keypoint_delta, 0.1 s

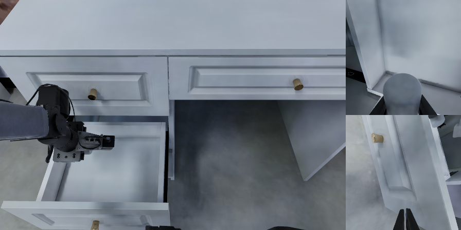R -55 596 121, -40 65 64, 26 -59 76, 4. L -268 609 345, -3 94 33, 2 33 -94, 40. Camera 321, 0 80 60, 100 0 0

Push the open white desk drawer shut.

R500500500502498503499503496 L514423490502487536504513462
